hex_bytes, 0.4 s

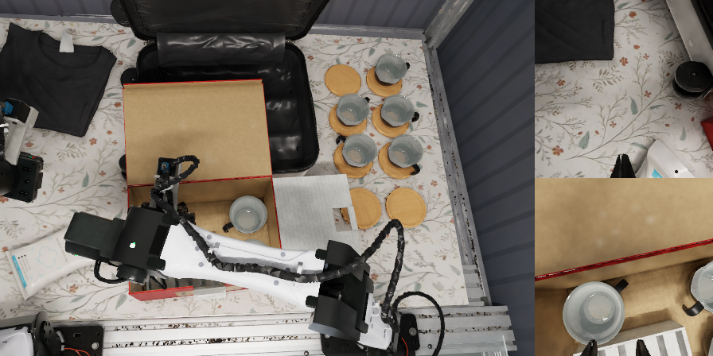R -81 729 208, 7 82 57, 100 -1 -10, 26. L -311 704 278, 13 83 55, 98 -1 -22, 0. Camera 886, 11 93 36, 99 -12 0

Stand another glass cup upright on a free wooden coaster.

75481AA037F67FF7F8B5F800800800800800800FFF
